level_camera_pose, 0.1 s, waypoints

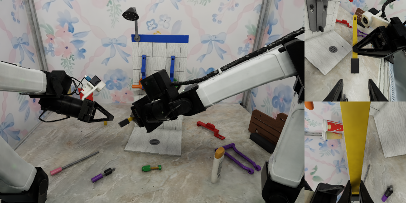R -58 306 573, -57 50 65, 45 85 -26, 12. L -143 294 548, 90 41 18, 37 -45 -81, 40. Camera 484, 0 40 92, 100 -1 0
R486577393443550565545585474012 L464574387590541518537455419040

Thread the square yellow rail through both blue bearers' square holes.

R486577393443550565546585474001 L468576388589541518537456418040
